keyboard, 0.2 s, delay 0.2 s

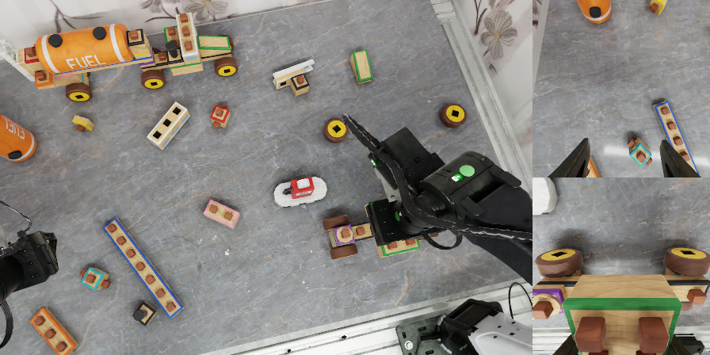R 219 653 93, 2 100 -4, 98 -1 21, 63. L -373 603 53, -16 87 47, 95 0 32, 65. Camera 759, 0 96 27, 100 0 0

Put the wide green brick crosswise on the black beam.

R> d1 x41
